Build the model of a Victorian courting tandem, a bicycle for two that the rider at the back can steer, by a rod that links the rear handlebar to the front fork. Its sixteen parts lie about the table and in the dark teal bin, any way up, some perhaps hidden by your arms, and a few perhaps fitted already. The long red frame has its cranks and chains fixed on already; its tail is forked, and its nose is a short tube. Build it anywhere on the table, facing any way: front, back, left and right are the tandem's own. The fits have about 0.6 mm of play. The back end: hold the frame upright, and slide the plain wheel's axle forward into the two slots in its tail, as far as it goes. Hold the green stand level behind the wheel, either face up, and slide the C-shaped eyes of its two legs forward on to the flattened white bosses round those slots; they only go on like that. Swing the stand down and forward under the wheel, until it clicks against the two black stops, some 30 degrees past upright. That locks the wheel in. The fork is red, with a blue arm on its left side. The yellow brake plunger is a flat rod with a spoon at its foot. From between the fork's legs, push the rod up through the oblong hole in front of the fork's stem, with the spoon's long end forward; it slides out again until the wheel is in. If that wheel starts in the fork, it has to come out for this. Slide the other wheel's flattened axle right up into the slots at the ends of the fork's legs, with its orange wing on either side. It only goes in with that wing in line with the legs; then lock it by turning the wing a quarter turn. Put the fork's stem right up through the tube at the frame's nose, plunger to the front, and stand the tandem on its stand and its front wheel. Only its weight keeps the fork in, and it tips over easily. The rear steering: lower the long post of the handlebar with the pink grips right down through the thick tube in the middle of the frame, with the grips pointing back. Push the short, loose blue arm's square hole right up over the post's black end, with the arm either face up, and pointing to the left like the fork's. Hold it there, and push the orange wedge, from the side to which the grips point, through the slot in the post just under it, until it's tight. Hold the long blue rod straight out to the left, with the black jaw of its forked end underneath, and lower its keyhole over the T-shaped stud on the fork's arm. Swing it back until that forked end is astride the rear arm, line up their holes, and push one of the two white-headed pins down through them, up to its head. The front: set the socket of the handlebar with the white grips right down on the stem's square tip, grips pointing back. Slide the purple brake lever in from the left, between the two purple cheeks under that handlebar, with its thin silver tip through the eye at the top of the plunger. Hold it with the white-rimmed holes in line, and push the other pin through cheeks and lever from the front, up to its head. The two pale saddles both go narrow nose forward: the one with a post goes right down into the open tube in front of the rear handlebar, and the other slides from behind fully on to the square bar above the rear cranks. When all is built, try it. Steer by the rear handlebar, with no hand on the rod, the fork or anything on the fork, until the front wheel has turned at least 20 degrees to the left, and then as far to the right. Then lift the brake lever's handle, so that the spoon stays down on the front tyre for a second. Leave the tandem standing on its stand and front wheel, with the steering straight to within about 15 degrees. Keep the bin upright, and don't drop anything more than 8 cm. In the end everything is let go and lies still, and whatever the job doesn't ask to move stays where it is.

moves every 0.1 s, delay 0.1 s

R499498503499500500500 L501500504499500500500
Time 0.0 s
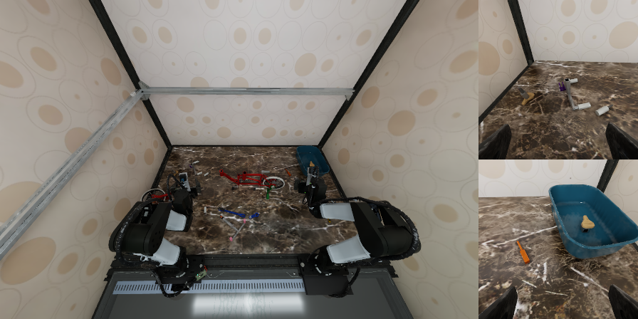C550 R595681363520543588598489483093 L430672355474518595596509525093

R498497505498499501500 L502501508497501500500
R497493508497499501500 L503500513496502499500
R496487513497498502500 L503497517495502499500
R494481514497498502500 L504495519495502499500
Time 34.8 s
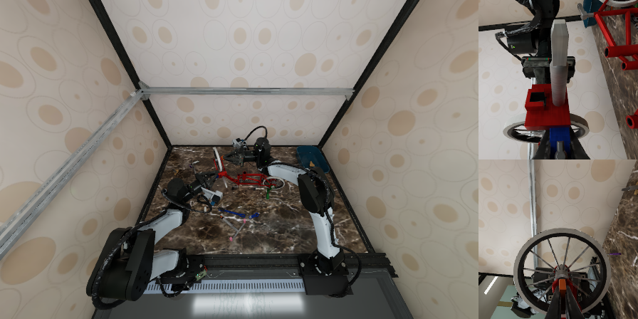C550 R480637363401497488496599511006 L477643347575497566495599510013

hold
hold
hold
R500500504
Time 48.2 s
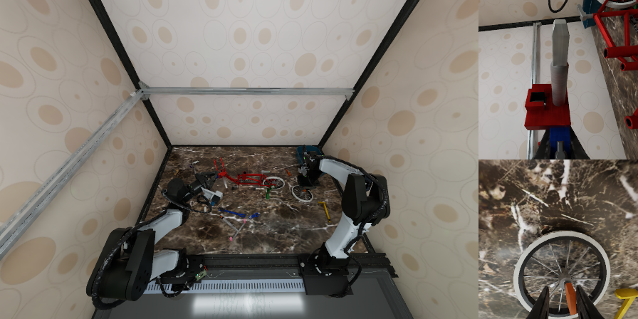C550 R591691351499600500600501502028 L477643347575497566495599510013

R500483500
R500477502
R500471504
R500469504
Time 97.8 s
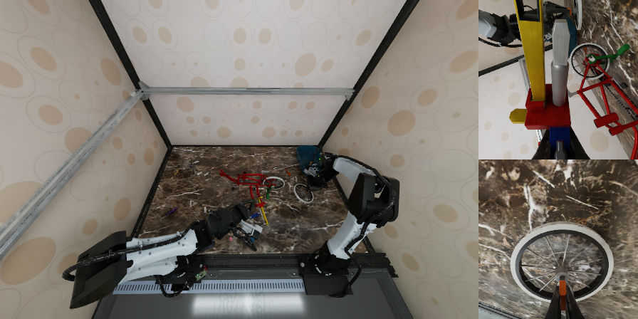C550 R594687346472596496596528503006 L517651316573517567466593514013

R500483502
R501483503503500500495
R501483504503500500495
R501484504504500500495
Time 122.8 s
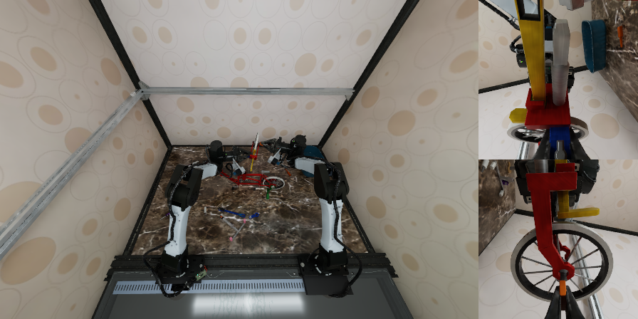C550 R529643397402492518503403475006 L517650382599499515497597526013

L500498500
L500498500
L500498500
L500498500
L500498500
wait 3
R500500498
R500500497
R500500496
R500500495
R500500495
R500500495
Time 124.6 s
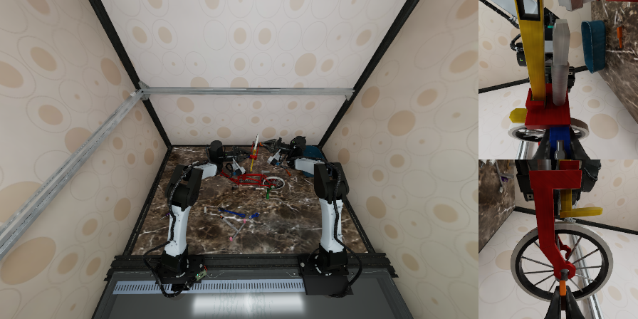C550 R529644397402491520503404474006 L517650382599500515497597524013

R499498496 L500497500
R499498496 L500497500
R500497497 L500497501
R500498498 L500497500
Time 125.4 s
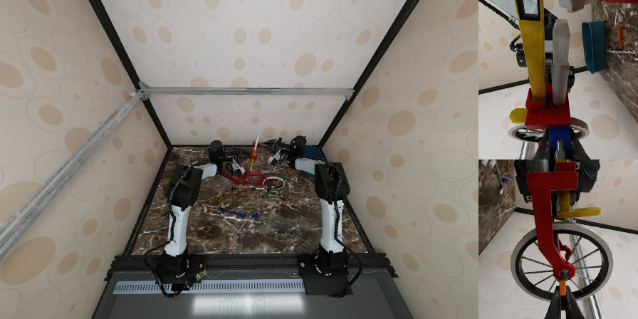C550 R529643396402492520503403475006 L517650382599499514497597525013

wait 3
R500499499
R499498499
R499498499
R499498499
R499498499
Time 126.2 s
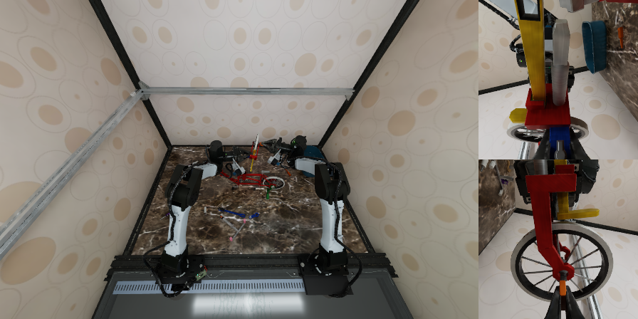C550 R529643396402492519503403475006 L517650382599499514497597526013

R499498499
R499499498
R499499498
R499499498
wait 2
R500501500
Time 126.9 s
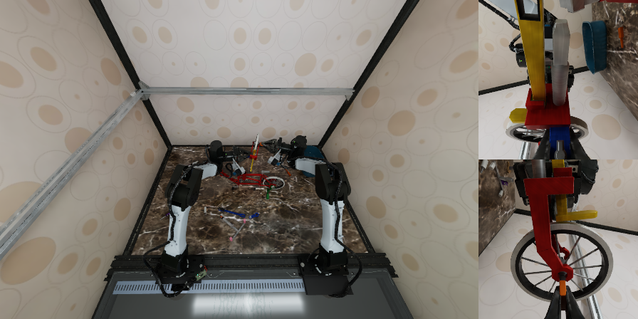C550 R529643395402492519503403475006 L517650382599499514497597526013

hold
R501501502
R502501504500503500495 L500501498
R503501505500503500495 L500502498
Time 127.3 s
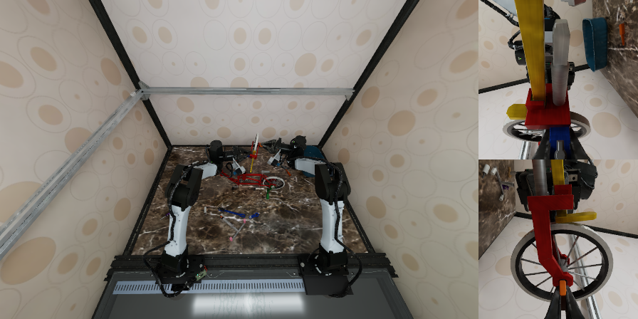C550 R528643394402492516503403475006 L517649383599499516497596526013

R503501505500503500495 L500502498
R502501505499503501495 L500501498
R502501505499503501495 L500501498
R502501505499503501495 L500501498
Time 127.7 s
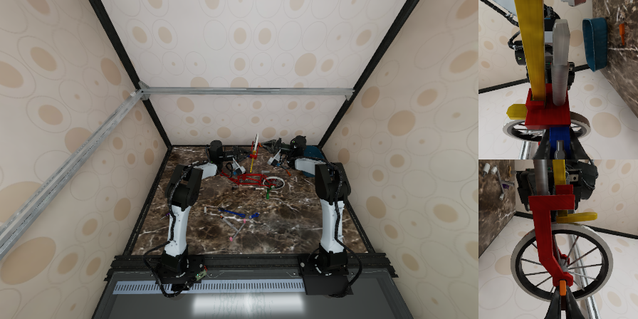C550 R528643394402492517503404474006 L517649383599499516497596526013

R502501504 L500501499
R502501504
R502500504
R502500504
R502499503
R501499502
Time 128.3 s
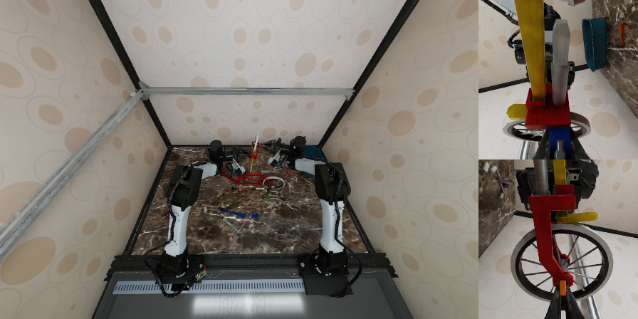C550 R528643394402492518503403474006 L517650383599499516497597526013

R501500502 L501501498
R501500502 L501501498
R501500502 L501501498
R501500502 L501501498
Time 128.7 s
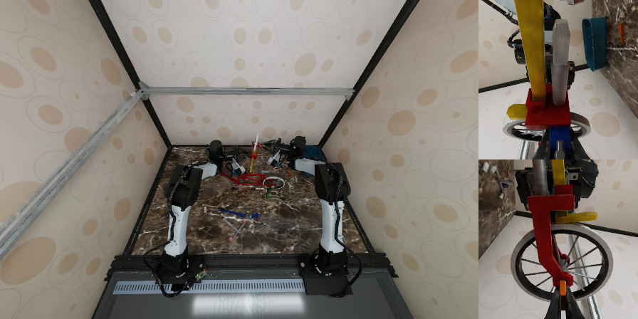C550 R528643394402492518503403475006 L517650383599499516497597526013

hold
R501500502 L501501498
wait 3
R500501499494500501495
R499502496488499502495
R498503494489498502495
R498503494485497502495
R498502494481496503495
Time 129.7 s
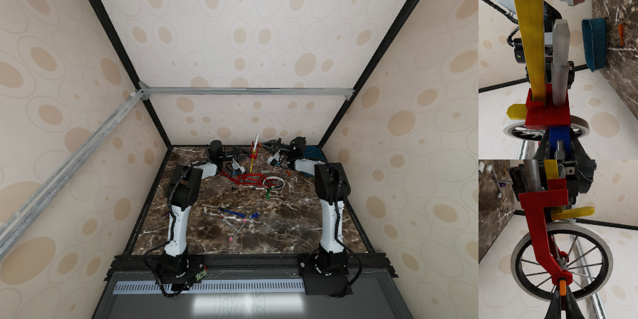C550 R528643395403491521506402482006 L517650383599499516497597525013

R498502494477495503495
R498502494476495504495
R498501494475494504495
R498501494474494504495
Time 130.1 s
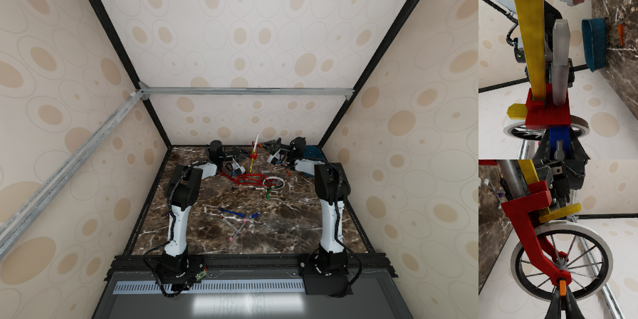C550 R528643394403491521509400498005 L517650383599499516497597525013

R498501495474494504495
R498501495473495504495
R498501495472494504495
R498502495471494505495
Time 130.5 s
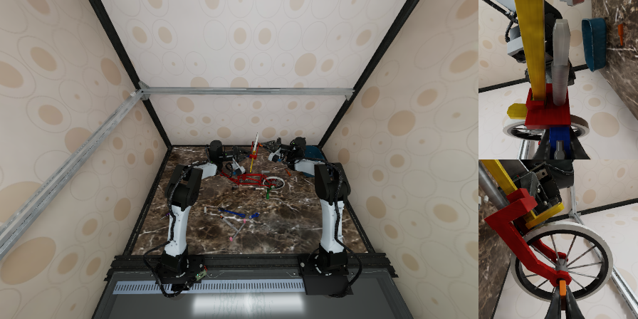C550 R528643394403491520513403519005 L517650383599499516497597525013

R498502495470494505495
R498501495471495505495
R498502495470495505495
R498501495469494505495
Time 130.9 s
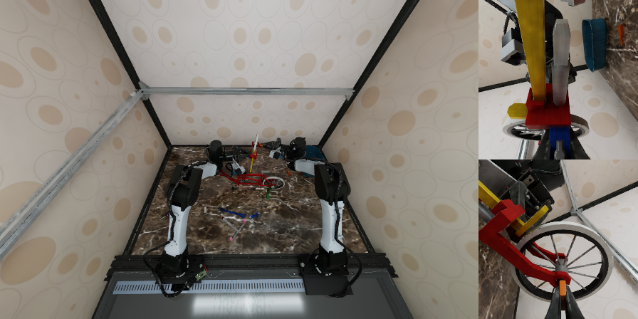C550 R528644394403491520516408535005 L517650383599499516497597524013

R498500495467494506495
R498500495465494506495 L500499500503500500490
R498501495462494507495 L500500500504500501490
R498502496459493507495 L500501501504500501490
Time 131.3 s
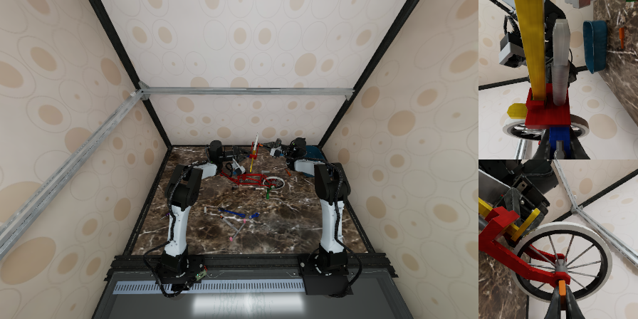C550 R528643394403490520519415549006 L517649383599499516498597523013

R498502497462494506495
R499503497467495505495
R500503498470495504495 L500501500497500500490
R500503498471496504495 L500501500496500500490
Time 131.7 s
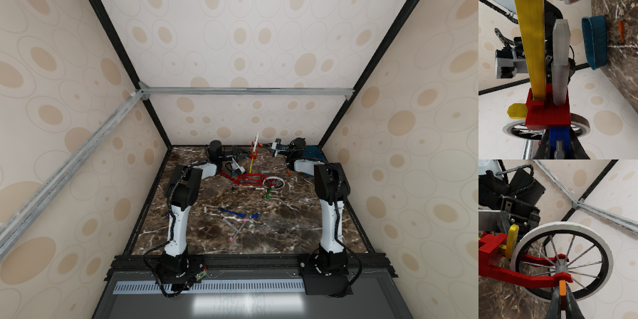C550 R528643393402490519521438576006 L517649383599499516497596529013

R500503498472496504495 L501501500496500500490
R500503498472496504495 L500501500497500500490
R500503498472496504495 L500501500497500500490
R500503498472496504495 L500501500497500500490
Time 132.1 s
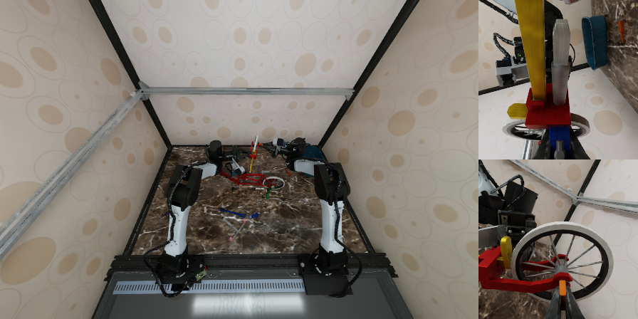C550 R528643393402490519522458588006 L517649383599499516497596529013

R500503498479496502495 L500501500497500500490
R500503498486497501495
R500503497491498500495
R500502497494498499495
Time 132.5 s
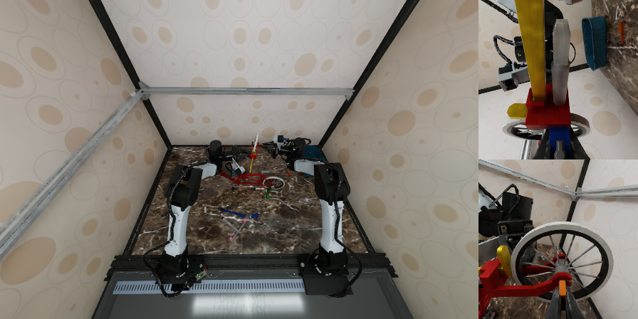C550 R528644393402490519521472593006 L517650383599499516497596527013

R500502497495498499495
R500501497496498499495
R500500497497498499495
R500499497
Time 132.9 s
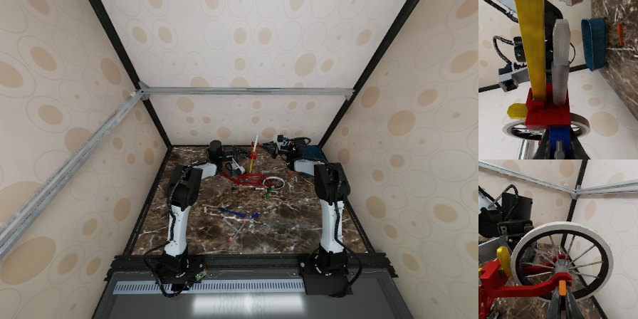C550 R528644394402491520521475594006 L517650383599499516497597525013

R500499497
R500499497
R500499497
R500499497
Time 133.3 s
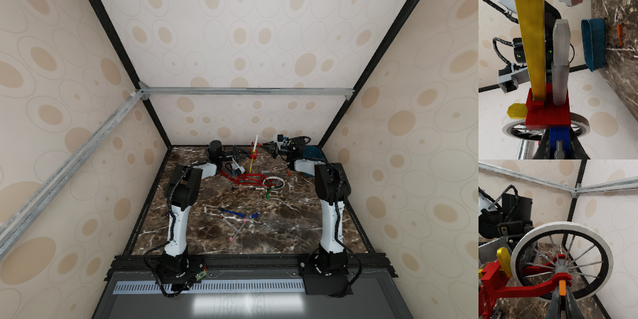C550 R528644393402492519521476595006 L517650383599499516497597525013

R500499498
R500499498
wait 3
R500500499
R500501500500500500495
R499501500500500500524
R499501500500500500524 L500498501
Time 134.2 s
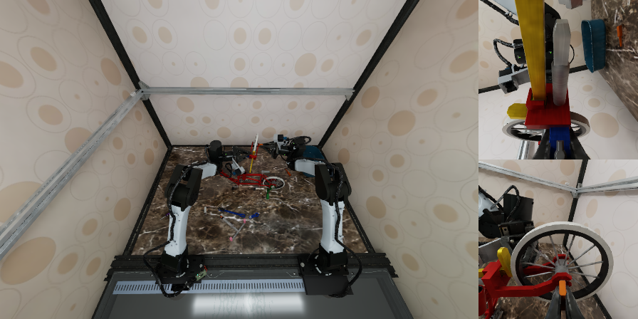C550 R528644393402492519520477595010 L517650383599499515497597526013

R499501500500500500518
hold
hold
hold
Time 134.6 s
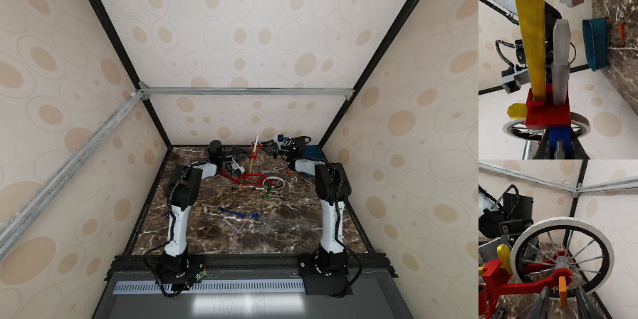C550 R528644393402492518520477595028 L517649383599499515497596527013

R502500499
R506501499
R510501498
R513499498
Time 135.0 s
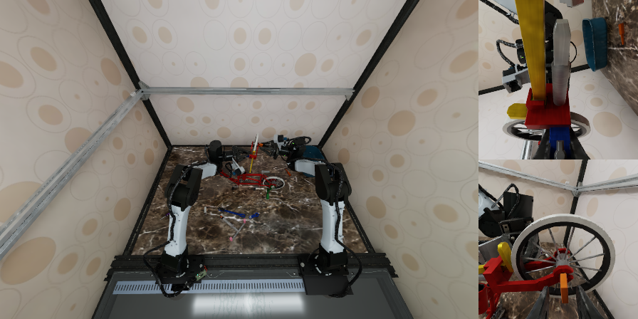C550 R529645393402493519520478595028 L517649383599499515497596527013

R514497497
R512494496
R509493495
R508492495503499501500
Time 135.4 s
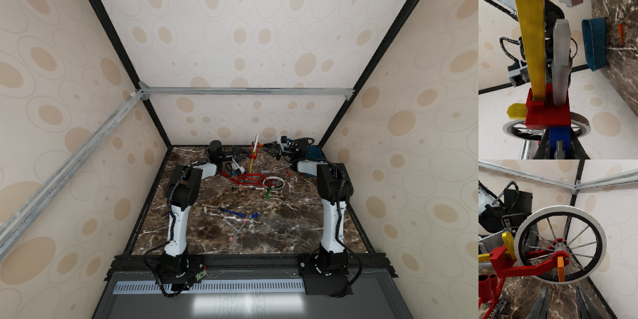C550 R533647393402493520521479595028 L517650383599499516497596527013

R508492495503499501500
R509492495
R507492496
R504492497
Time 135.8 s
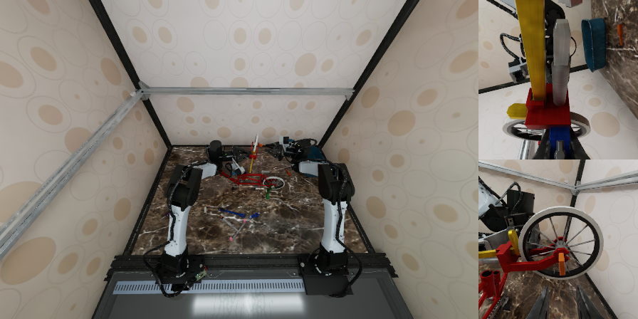C550 R536647392402493519520478595028 L517650383599499516497596526013

R501491497
R500492497
R500492498
R500492498
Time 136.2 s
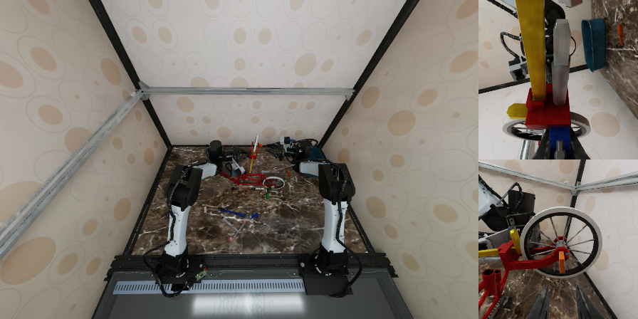C550 R536647392402492519520477595028 L517650383599499516497597526013

R500493498
R500495499
R500498500
hold
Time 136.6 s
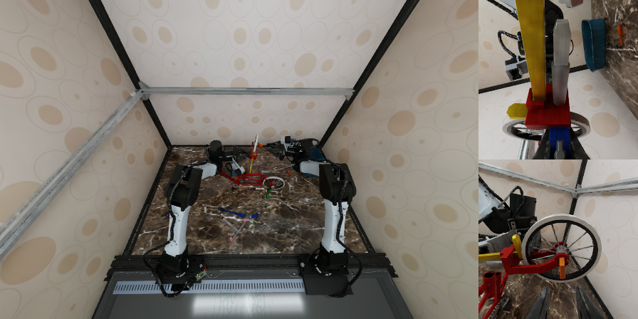C550 R537645391402492518520476595028 L517650383599499516497597526013

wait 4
R497499504499502500500 L495494501
R494497507498503500500 L489487503
R490494512497505499500 L481477504
R488491516497507499500 L475470505
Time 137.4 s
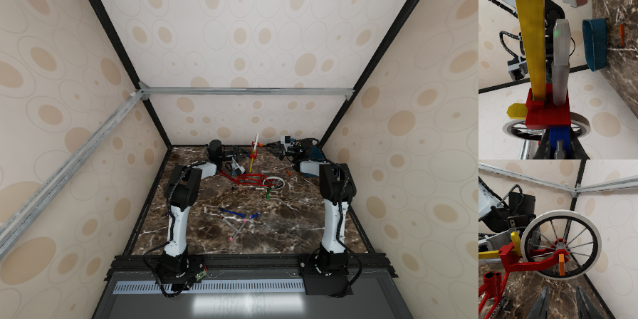C550 R536646392402493520521479596028 L516647383599499516497597526013

R484486518498508498509 L468464505501501499490
R483485517499509497509 L467461504
R486487515500508497505 L474466502502502500490
R487490516499509496500 L475466499502503500490
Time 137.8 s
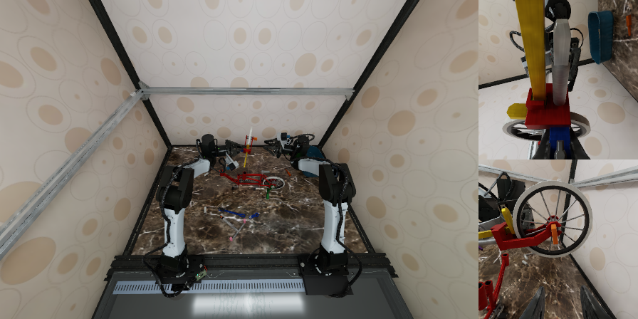C550 R532644395403495525525482595037 L507639384598498518497596526013

R486491517498510495500 L474465497501503500490
R487492514499509495500 L478473498
R484491512499509493500 L476472498
R483490512498510490500 L477472497500502501490
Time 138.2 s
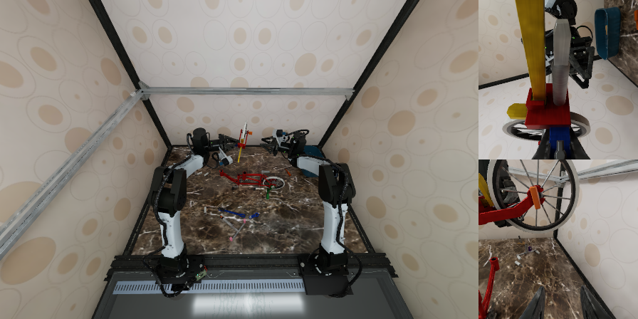C550 R529643399405500532532485594037 L500629384598497517498596528013

R481492510497511487500 L478474496
R481493507497511484500 L478474496
R483498501497510481500 L485483497
R485502498496509479500 L492491499
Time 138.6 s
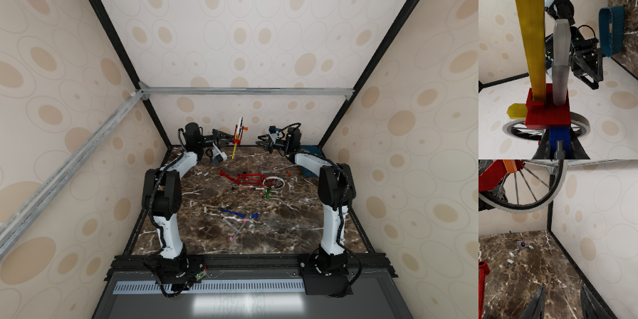C550 R523641401409512540538485591037 L494621382599497517498596529013

R489506492496508476500 L496498501
R491508487496507475500 L497500502
R495508479496504473500 L497499503
R497507475496502472500 L497499503
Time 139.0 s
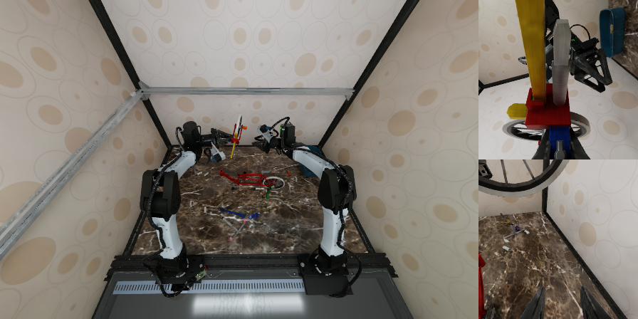C550 R519643399417533545541482589037 L494620381599498516498596528013

R501507470496500472500 L497499503
R503509466495499472500 L497502503
R506512462493497472500 L498505503
R507513461492495473500 L499506503
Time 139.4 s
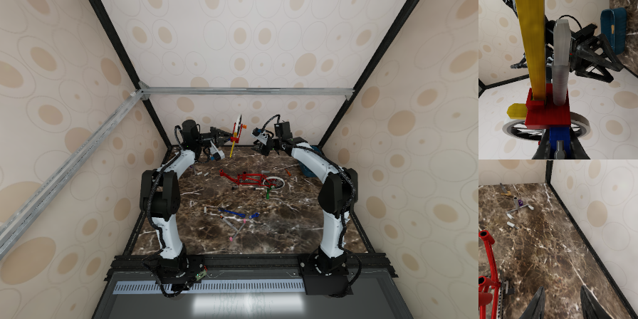C550 R518646390430558542536477591037 L493618381599498515498596529013

R509515458490494474500 L500505503
R510518456488493475500 L500505503
R510520455485493477500 L500505503
R509520455484492479500 L500505502
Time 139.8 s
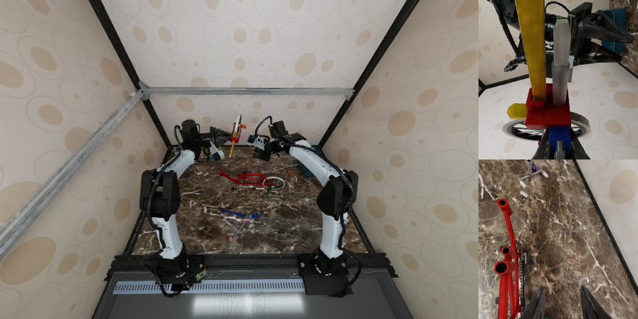C550 R519650378444577532526480594037 L493618381599498515498596529013

R508522458483493481500 L500505502
R508528461482494483500 L500504502
R506528471484495486500 L500503501
R505530475485495488500
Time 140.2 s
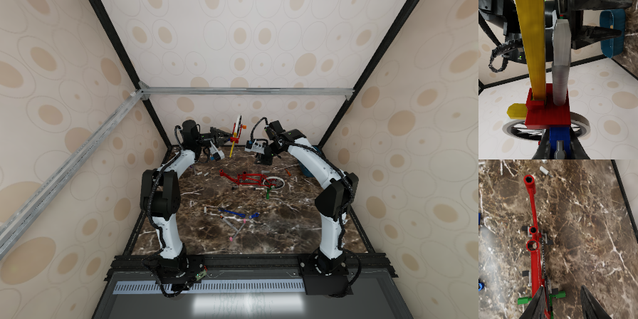C550 R522651368454587520521489597037 L493619382599498515498596528013

R503528478487495489500
R502525479488495490500
R500520484491495492500
R498520490493496494500
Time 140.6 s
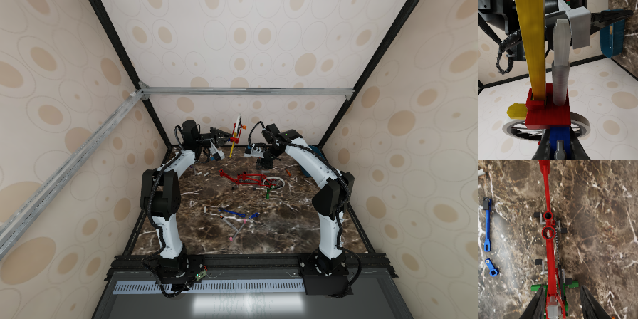C550 R523655364460591512519495598037 L493619382599498515498596528013

R497522493494496496500
R496524495495497496500
R494526495495496496500
R494528495494496496500
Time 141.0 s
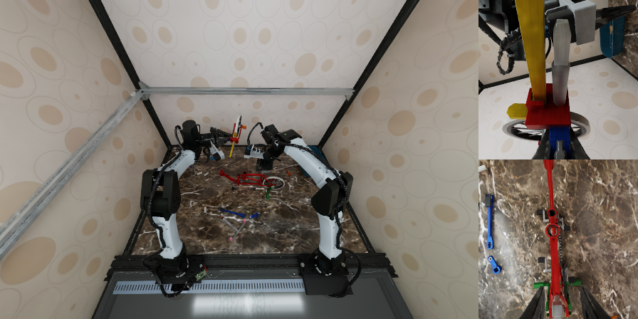C550 R523656362462592511518496598037 L493619382599498515498596528013

R493528496495497497500
R495526496495497497500
R496523496495497497500
R496519497496497498500
